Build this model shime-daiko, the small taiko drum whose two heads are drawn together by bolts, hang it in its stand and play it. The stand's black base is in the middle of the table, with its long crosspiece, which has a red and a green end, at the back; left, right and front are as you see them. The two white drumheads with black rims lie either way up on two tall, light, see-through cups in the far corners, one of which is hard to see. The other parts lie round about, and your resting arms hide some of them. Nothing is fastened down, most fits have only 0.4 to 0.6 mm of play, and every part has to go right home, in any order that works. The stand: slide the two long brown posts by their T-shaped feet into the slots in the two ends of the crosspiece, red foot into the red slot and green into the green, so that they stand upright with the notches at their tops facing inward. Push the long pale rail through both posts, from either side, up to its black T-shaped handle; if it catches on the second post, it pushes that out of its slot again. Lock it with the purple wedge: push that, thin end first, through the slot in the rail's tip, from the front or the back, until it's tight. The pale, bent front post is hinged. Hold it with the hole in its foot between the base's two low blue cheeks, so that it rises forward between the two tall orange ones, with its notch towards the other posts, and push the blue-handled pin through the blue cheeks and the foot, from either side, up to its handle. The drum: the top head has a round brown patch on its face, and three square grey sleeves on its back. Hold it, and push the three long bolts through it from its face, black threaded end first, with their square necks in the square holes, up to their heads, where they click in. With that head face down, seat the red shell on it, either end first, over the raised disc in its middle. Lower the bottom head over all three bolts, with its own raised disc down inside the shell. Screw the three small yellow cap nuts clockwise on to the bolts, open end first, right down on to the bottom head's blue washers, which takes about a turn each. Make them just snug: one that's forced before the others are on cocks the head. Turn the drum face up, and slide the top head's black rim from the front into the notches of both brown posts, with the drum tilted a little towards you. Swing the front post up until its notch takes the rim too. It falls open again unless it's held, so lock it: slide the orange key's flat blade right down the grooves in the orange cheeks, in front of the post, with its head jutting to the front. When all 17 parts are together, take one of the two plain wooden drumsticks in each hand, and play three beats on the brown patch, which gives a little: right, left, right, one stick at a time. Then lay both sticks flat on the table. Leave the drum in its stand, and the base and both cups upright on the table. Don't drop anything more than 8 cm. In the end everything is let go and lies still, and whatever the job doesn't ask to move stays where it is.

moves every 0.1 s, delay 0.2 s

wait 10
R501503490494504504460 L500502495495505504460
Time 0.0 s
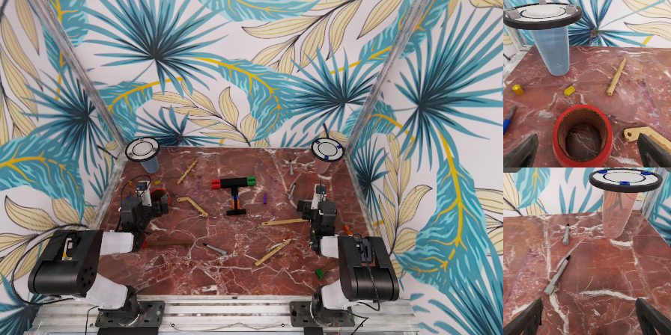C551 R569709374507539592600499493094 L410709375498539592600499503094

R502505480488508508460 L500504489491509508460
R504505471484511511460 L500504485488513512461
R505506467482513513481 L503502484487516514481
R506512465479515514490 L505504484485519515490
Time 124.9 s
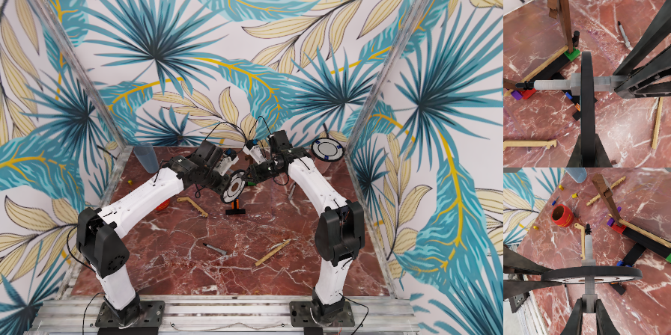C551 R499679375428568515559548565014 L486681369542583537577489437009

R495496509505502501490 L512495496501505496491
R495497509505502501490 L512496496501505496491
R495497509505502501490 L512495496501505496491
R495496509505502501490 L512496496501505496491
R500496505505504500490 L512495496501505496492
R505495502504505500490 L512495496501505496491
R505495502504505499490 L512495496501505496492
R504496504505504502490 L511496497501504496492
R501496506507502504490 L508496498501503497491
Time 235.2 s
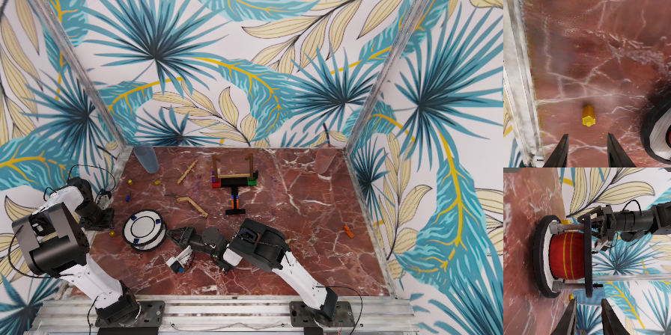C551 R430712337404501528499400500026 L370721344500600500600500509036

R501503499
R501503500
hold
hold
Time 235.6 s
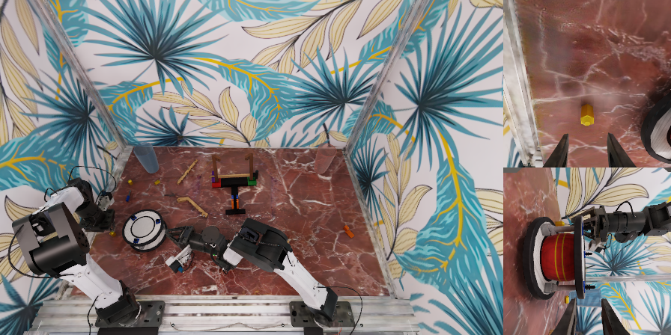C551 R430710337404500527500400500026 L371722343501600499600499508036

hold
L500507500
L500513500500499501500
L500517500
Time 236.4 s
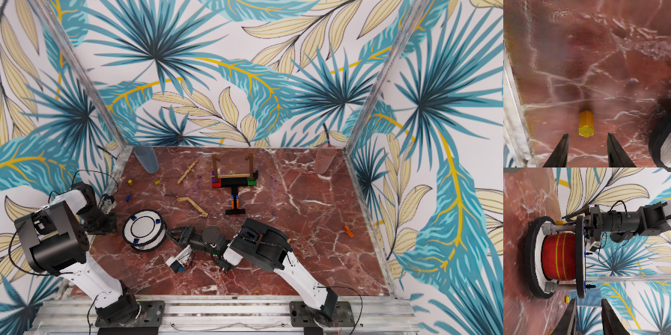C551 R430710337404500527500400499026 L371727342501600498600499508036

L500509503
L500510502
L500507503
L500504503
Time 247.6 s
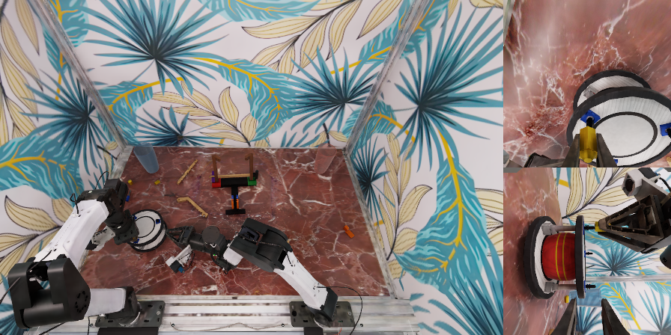C551 R430710337404500528500400499026 L405706329501600499447502585015

L500496505
L500496505
L499496504
L499498502
hold
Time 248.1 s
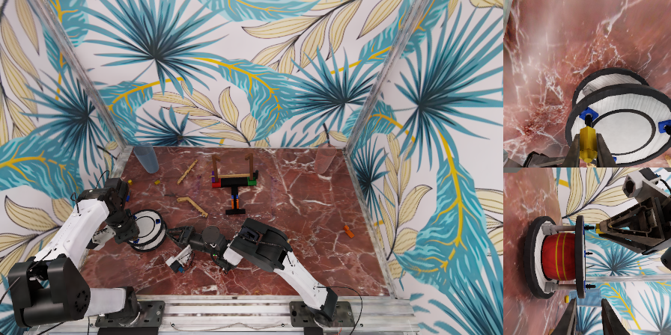C551 R430710337404500528500400499026 L405705330501600500447501585015

hold
hold
hold
L499501499
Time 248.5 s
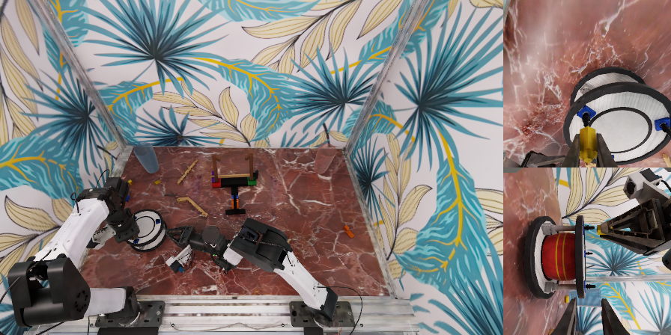C551 R430710337404500528500400499026 L405705330500600500447500585015

L499502498
L499503498499500500490
L498504497
L499504497
L499503497
L499505497
L499507497
L499507497
L499507497
L499507497
L499507497
L499506498
L499503500
hold
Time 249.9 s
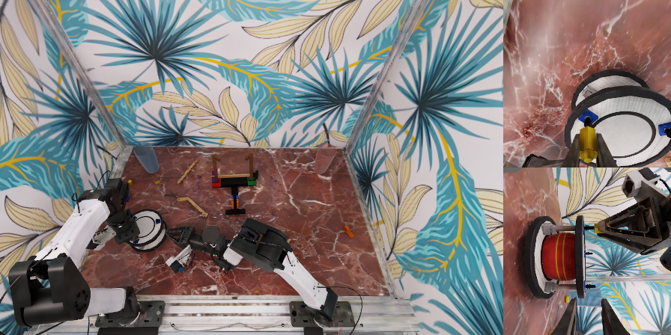C551 R430710337404500528500400499026 L405706329500600499447501585015

hold
hold
hold
hold
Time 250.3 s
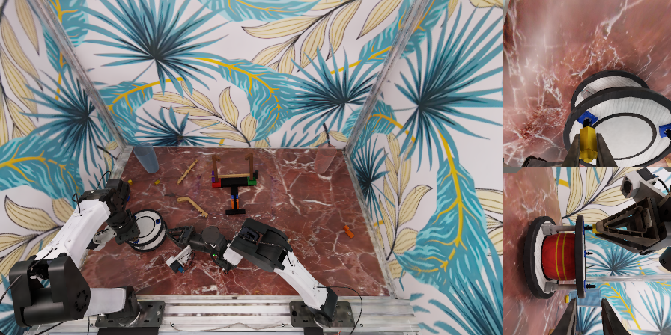C551 R430710337404500528500400499026 L405706330500600499447501585015

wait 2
L500503499
L500506499
L500505500
L500503501
hold
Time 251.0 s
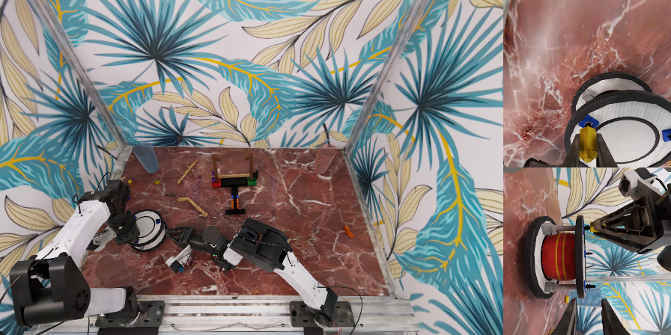C551 R430710337404500528500400499026 L405708329500600499447501585015

hold
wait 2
L501500500500523500490
L501502500500546500490
L500503500500565499490
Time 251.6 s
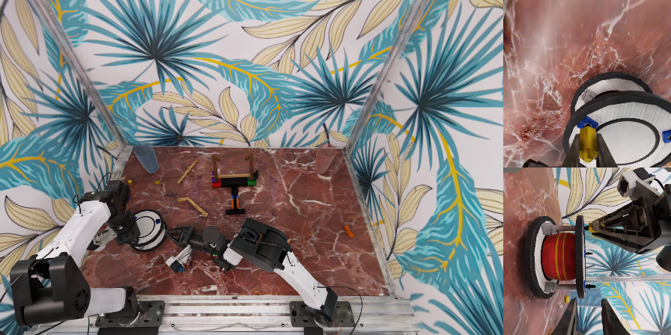C551 R430710337404500528500400499026 L405708329500600499449501586015

L500503500500575499490
L501503500500580499490
L501502500500582499490
L501502500500583499490
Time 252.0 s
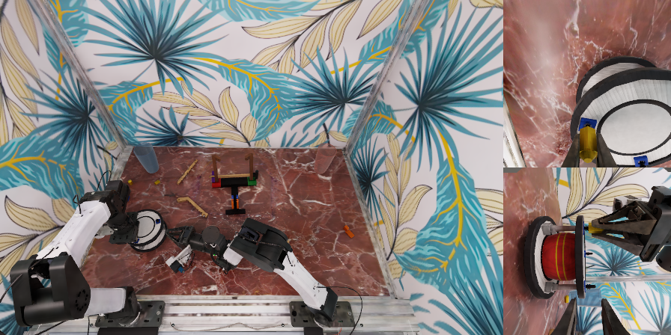C551 R430710337404500528500400499026 L405708329500600499503501600015

L501501500500584499490
L501501500500584499490
L501501500500584499490
L501501501500585499490
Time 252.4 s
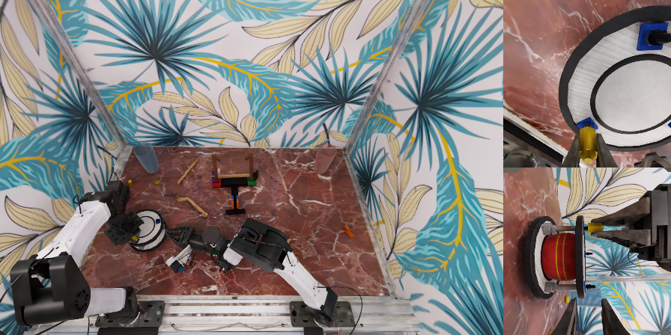C551 R430710337404500528500400499026 L405708329500600499573501569015

L501502501500585499490
L501503501501585499490
L501505501501585499490
L501504501501585499490
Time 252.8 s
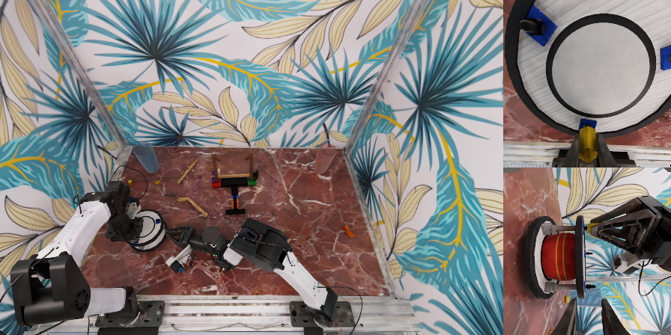C551 R430710337404500528500400499026 L404709329500600498600500496015

L501503501500584499490
L501502500500584499490
L501501501500584499490
L501501501500585499490
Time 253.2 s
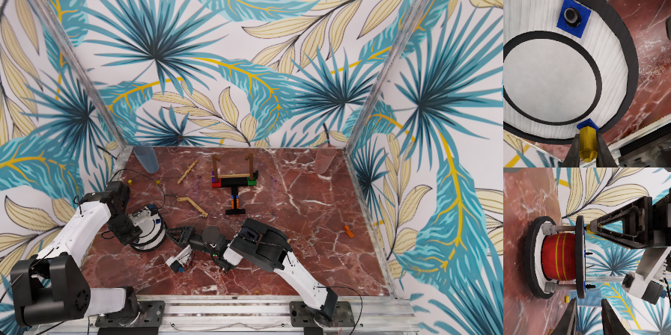C551 R430710337404500528500400499026 L404709329499600498566499425015

L501501501500585499490
L501502501500562499490
L501503501500539499490
L502503501500520499490
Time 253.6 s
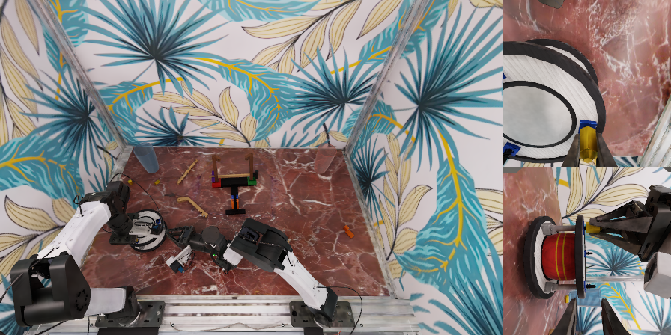C551 R430710337404500528500400499026 L404709329499600498494498400015

L502503500500510499490
L502503500500505499490
L502502500500503499490
L500500500500500500490
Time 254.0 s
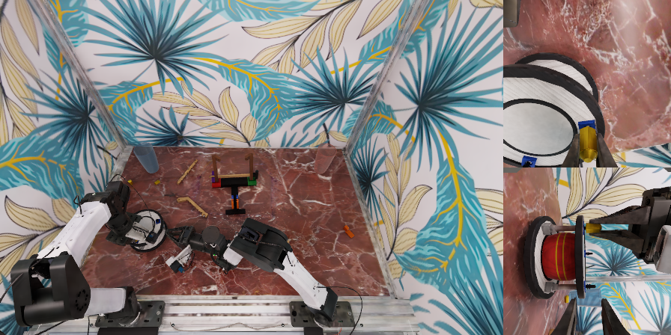C551 R430710337404500528500400499026 L404709329498600499471498404015

hold
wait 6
L500500500500500500514
L500500500500500500512
L500500500500500500511
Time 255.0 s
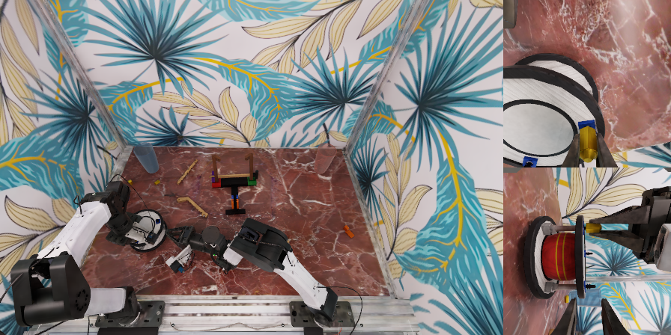C551 R430710337404500528500400499026 L404709329498600499470498405015

L500498502
L500498502
L500498502
L500498502501478500500
L500498502501455501500
L500498502501436501500
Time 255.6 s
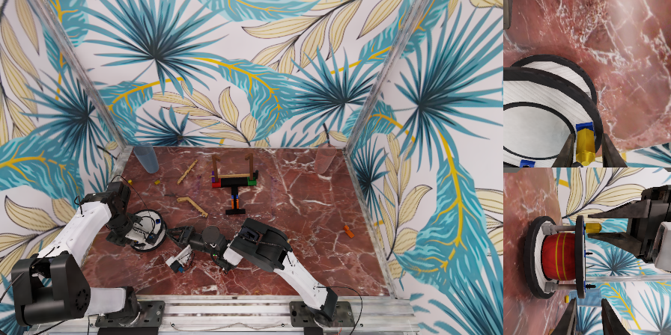C551 R430710337404500528500400499026 L404710329498600498471498404026

L500498502501427501500
L500498502501422501500
L500498502501420501500
L500497502501419501500
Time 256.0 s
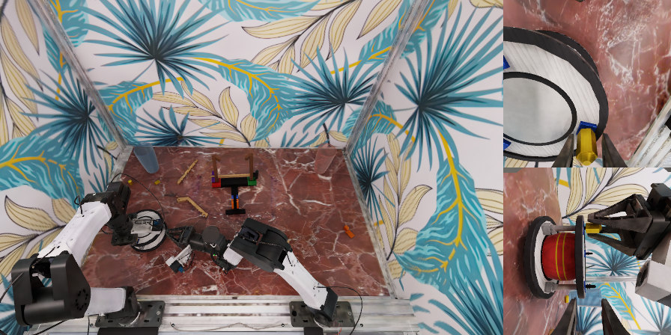C551 R430710337404500528500400499026 L404710329498600498526498404026

L500497502501418501500
L500497502501418501500
L500497502501418500500
L500497502501418500500
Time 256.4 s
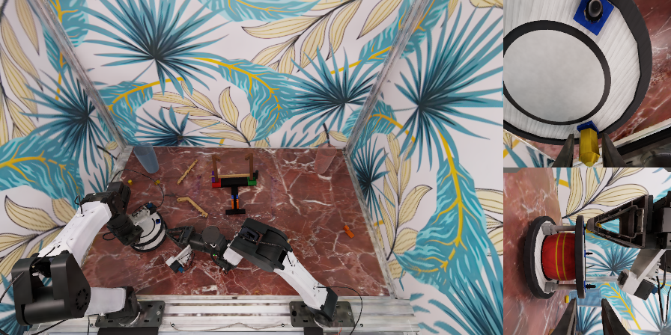C551 R430710337404500528500400499026 L404710328499600497586500449026

L501497502501417500500
L502497502501417500500
L502497502501417500500
L502497502501418500500
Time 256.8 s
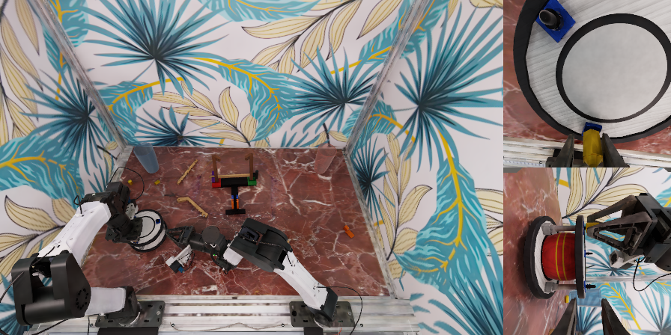C551 R430710337404500528500400499026 L404710328499600497597501525026

L501497502501418500500
L501497502501440500500
L501497502501462500500
L501497502501481500500
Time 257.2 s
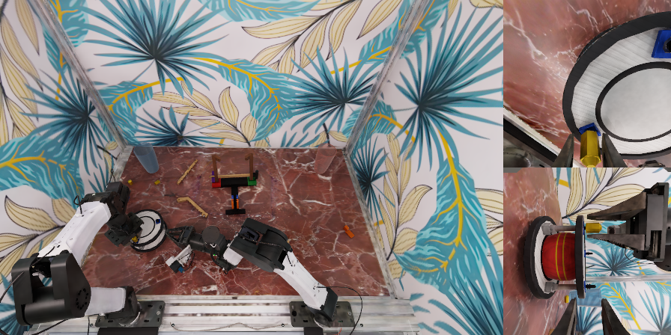C551 R430710337404500528500400499026 L404710328500600498553502585026

L501497502501490499500
L501497502501495499474
L501497502501498499474
L501497501501499500486
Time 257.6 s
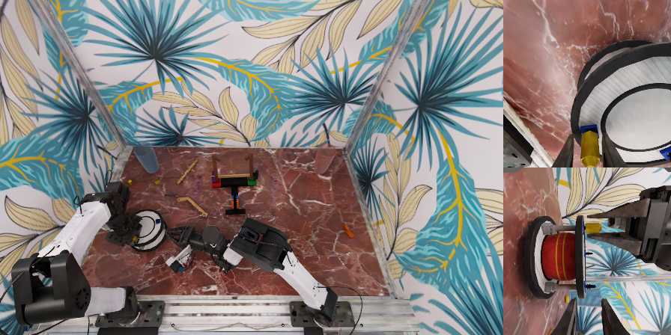C551 R430710337404500528500400499026 L404710329501600498532502595020

L500497501501500500486
L500497501501501500486
L500497501
L500497501
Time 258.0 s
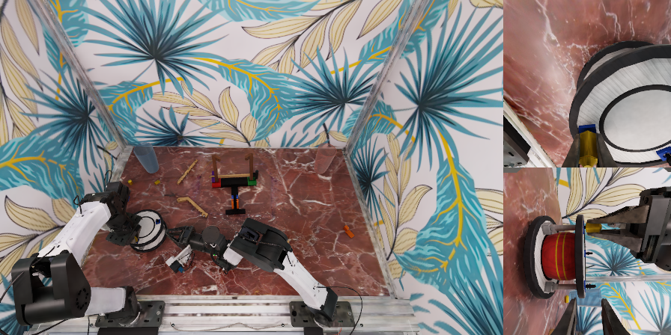C551 R430710337404500528500400499026 L404710329501600498529501596014

L500498501
L500498501
L500498501
hold
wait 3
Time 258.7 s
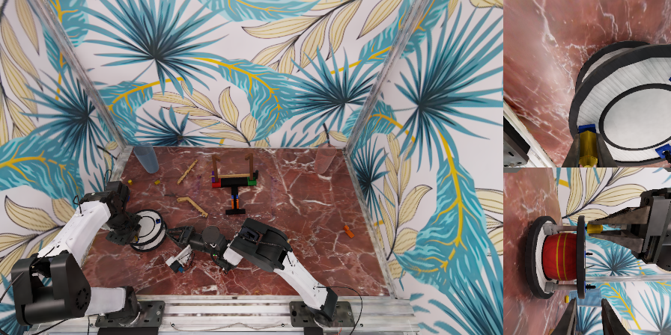C551 R430710337404500528500400499026 L404709329501600499530501595014

L500500499500522500490
L500501499500543500490
L500503499500561499490
L500505499500570499490
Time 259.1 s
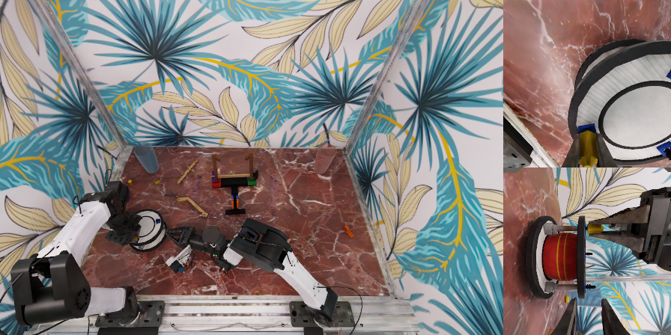C551 R430710337404500528500400499026 L404709329501600499539500592014

L500506499500575499490
L500508499500577500490
L500509499500579500490
L500511499500579500490
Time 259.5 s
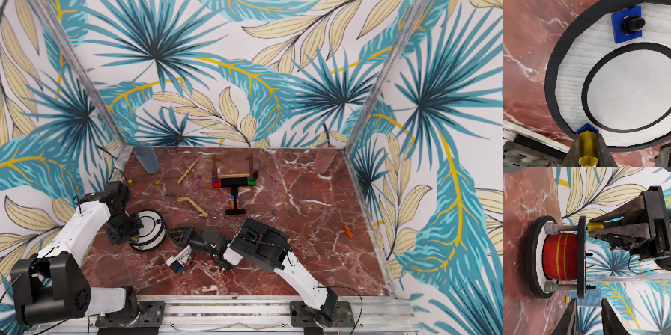C551 R430710337404500528500400499026 L404709329501600499586499550014

L500512500500580500490
L499513500500580500490
L499513500500580500490
L499514500500580500490
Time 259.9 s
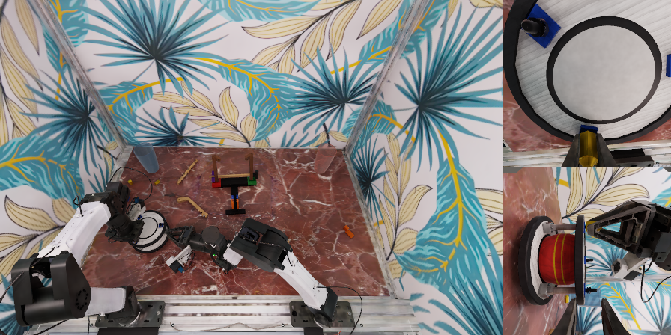C551 R430710337404500528500400499026 L404710329501600498598499478015

L499515500500580500490
L500516500500580500490
L500516500500559500490
L500516500499537500490
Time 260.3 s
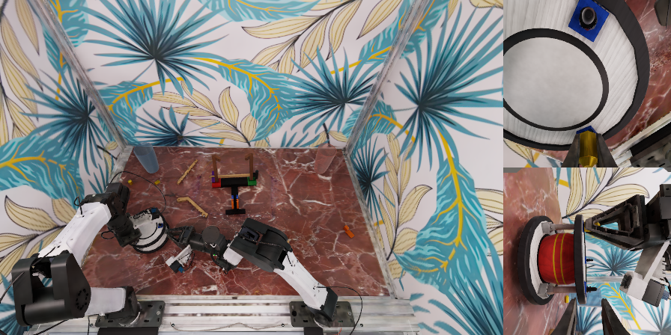C551 R430710337404500528500400499026 L404711328500600498556498417015

L500516500499519500490
L500515500499510500490
L500514500499505500490
L500514500
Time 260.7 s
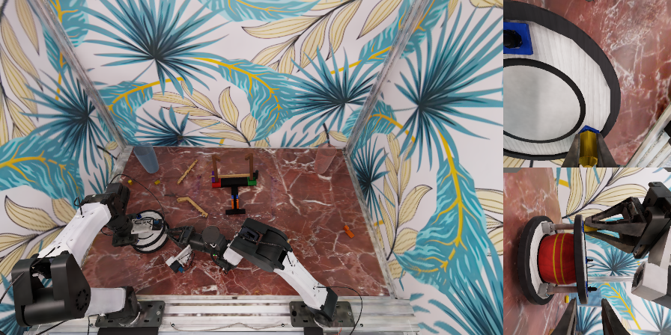C551 R430710337404500528500400499026 L404711329500600498521499402014

L500500500500500500490
hold
hold
hold
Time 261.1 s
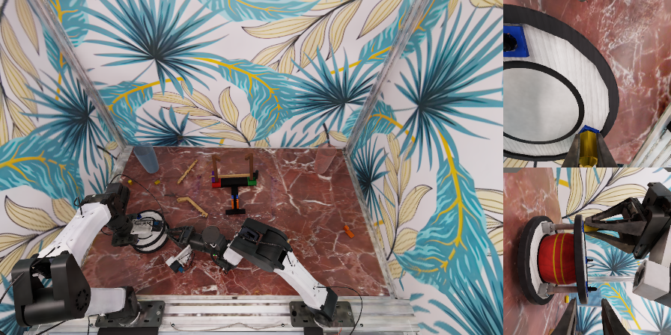C551 R430710337404500528500400499026 L404711329500600499518499402014

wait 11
L500502500
L500504500
L500504500
L500504500
L500503499500511500490
L500503499500521500490
L500503499500530500490
L500503499500535500490
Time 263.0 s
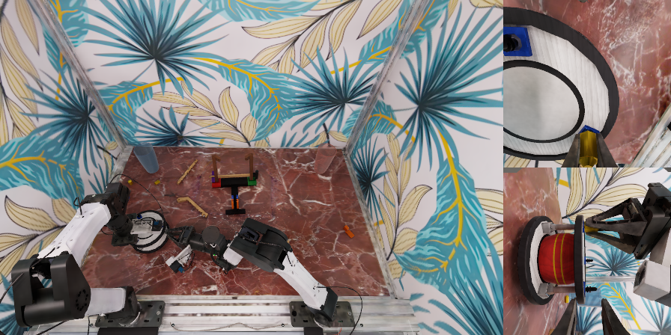C551 R430710337404500528500400499026 L404710329500600499515499401014

L500503499500527500490
L500503499500518500490
L501503499499511499490
L501503498499507499490
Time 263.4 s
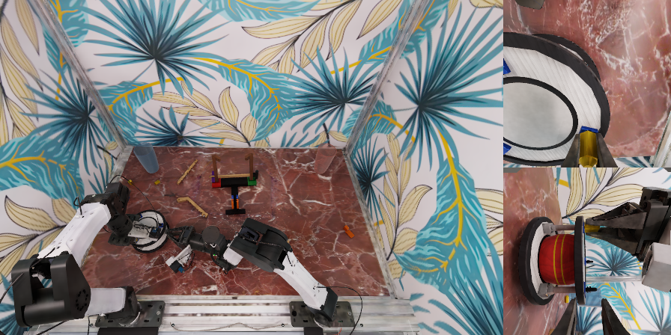C551 R430710337404500528500400499026 L403710329499600499490499401014

L501503499499504499490
L501503499500503499490
L501503499
L501503498
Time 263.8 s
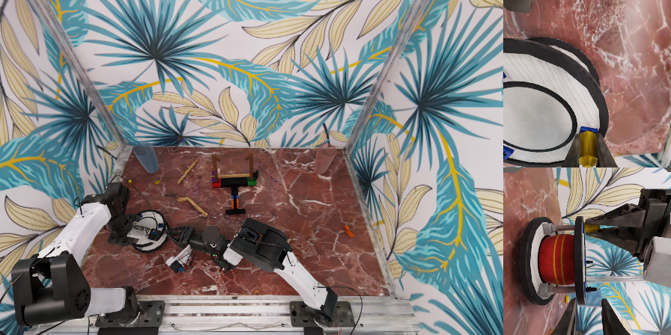C551 R430710337404500528500400499026 L403711329499600499484499401014

L502503498
L502503498
L502503498499499499514
L502503498499499499511
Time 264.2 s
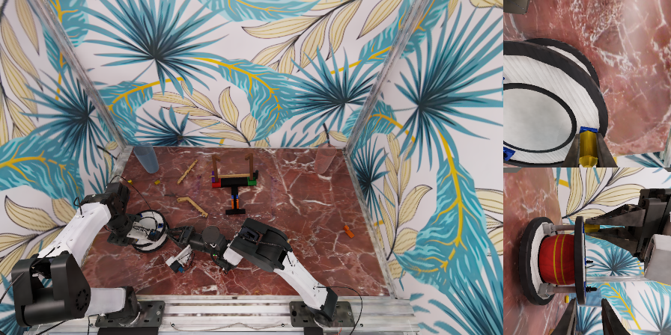C551 R430710337404500528500400499026 L403711329499600499482499402014

L502503498499499499509
L501500497
L501500497
L501500497
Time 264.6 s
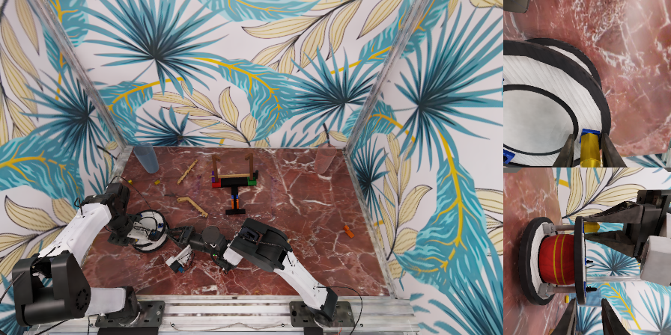C551 R430710337404500528500400499026 L403711330499600500482500402025

L501498497
L501497497
L501497497499479499500
L501497497499459499500
L500497498499443499500
L500497498499435500500
L500497499499430500500
L500497499500428500500
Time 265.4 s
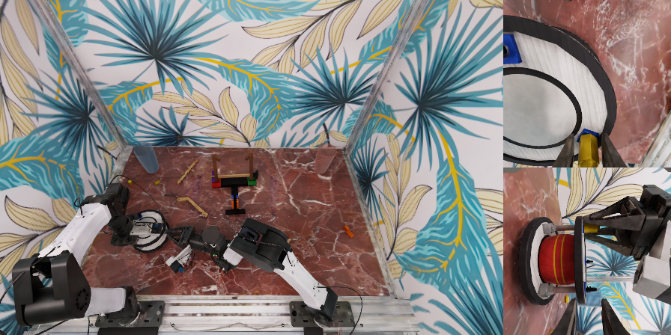C551 R430710337404500528500400499026 L403711329500600500516500401025

L500497500500447501500
L499497500500466501500
L499497500500482501474
L499497500500491501474
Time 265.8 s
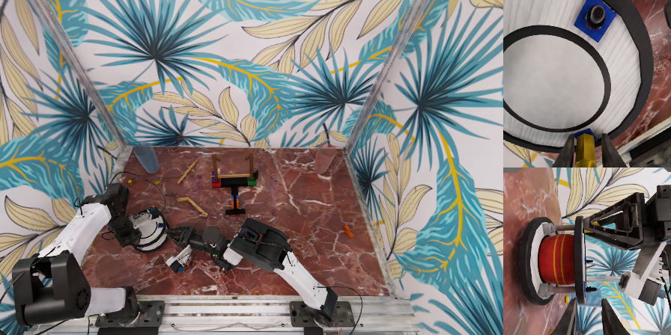C551 R430710337404500528500400499026 L404711329501600499569499427025

L499497500500495501480
L499497500500497501480
L498497500500498501480
L498498501
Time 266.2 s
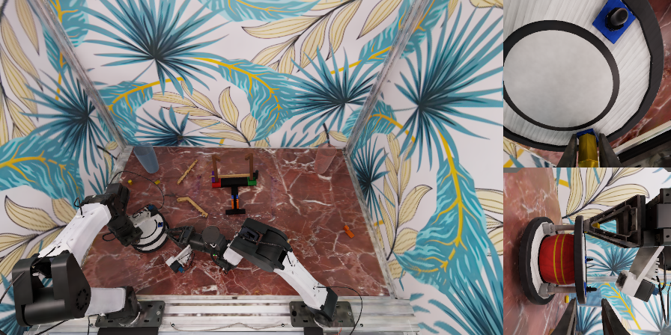C551 R430710337404500528500400499026 L404711329501600499576499435020

L498499501
L498498502501513501490
L498499502501525501490
L498499501501535501490
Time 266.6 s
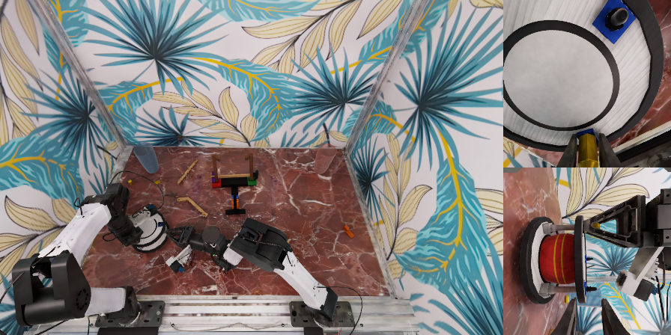C551 R430710337404500528500400499026 L404711329501600499577498436020

L499499502501541501490
L499499502501544500490
L499498502501546500490
L499499502501535500490
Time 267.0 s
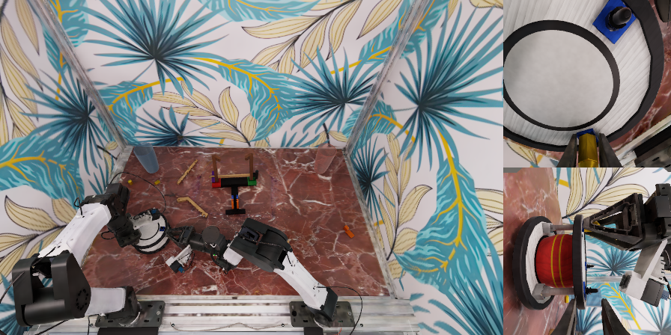C551 R430710337404500528500400499026 L404711329500600499557499418020

L501499499500525500490
L503499496498516499490
L504499493497512498490
L505499492496510498490
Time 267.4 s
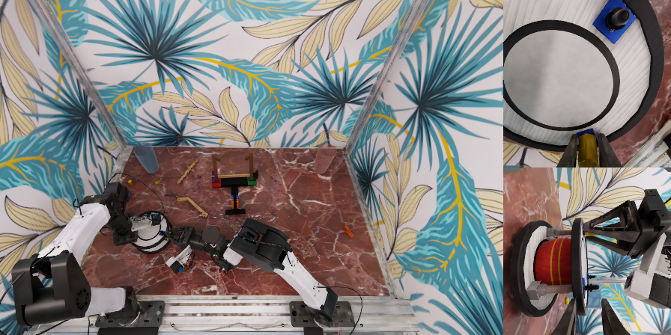C551 R430710336404500526500400499026 L402711331498600503535503406020

L505499492496509498490
L505499492496508498490
L506499491496506498490
L506500491496504497490
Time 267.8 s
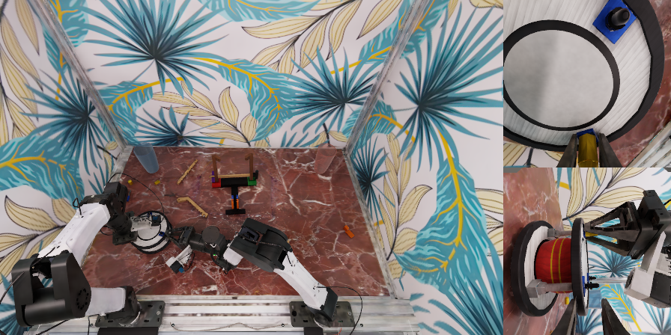C551 R430710337404500526500400499026 L401711331497600503530504405020

L506501491496503497490
L507501491496502497490
L507501491496502497490
L507501491496490496490
